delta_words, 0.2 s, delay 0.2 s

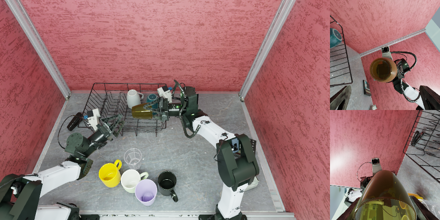R -68 609 492, -100 8 3, 8 96 28, 71. L -178 616 445, 71 -18 68, 11 -93 -36, 99. Camera 879, 1 78 63, 100 -1 0

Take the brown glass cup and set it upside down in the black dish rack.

R left 4 up 18 tipaway 5 ccw 2 tipleft 4 close 41 L right 3 down 2 near 9 tipnear 2 ccw 3 tipright 4 open 1
